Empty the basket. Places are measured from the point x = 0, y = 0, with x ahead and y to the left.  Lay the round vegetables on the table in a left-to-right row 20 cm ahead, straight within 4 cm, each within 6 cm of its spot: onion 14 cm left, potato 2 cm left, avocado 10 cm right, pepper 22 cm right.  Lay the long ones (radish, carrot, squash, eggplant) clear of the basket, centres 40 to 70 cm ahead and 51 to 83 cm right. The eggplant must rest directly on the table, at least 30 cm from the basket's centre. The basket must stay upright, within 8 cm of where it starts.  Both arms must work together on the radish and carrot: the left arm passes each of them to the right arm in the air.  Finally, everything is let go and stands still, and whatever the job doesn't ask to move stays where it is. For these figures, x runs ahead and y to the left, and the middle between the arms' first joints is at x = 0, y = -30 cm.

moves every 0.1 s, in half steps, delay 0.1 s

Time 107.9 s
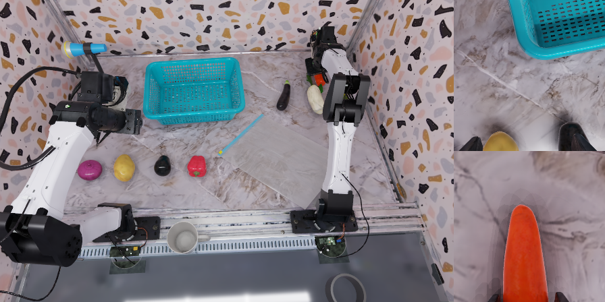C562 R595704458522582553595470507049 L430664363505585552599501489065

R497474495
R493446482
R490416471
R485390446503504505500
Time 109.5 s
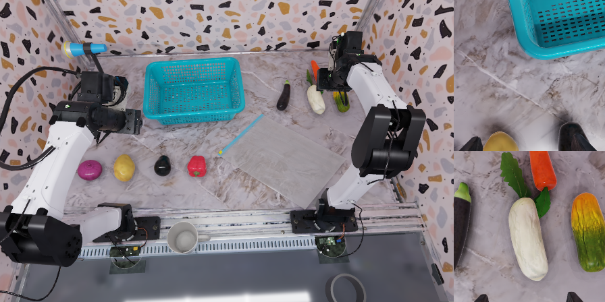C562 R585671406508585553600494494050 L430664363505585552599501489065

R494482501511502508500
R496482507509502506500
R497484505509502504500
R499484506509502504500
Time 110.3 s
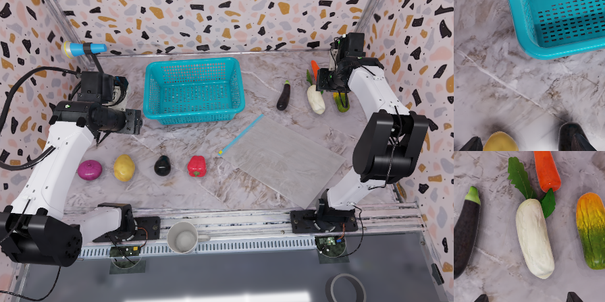C562 R583669406505583556600499493050 L430664363505585552599501489065

R502496502
hold
hold
hold
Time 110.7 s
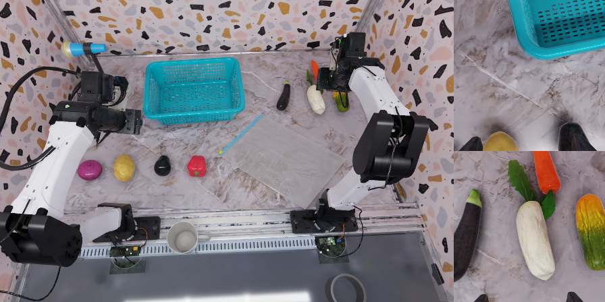C562 R584669406505583556600499493050 L430664363505585552599501489065

hold
hold
hold
hold
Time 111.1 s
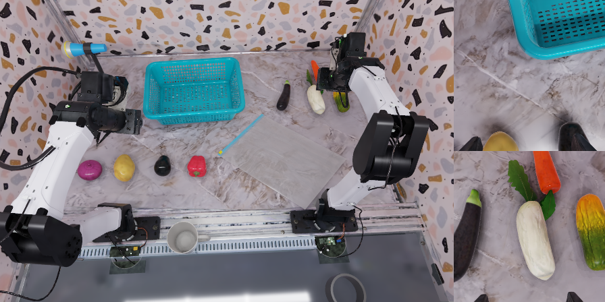C562 R584669406505583556600499493050 L430664363505585552599501489065

hold
hold
hold
hold
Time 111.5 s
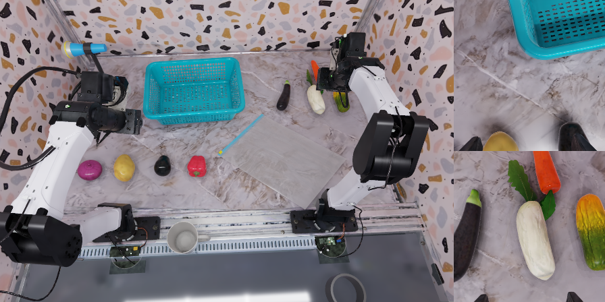C562 R584669406505583556600499493050 L430664363505585552599501489065

hold
hold
hold
hold
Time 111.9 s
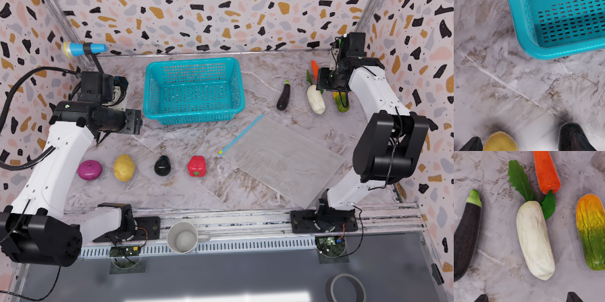C562 R584669406505583556600499493050 L430664363505585552599501489065

done
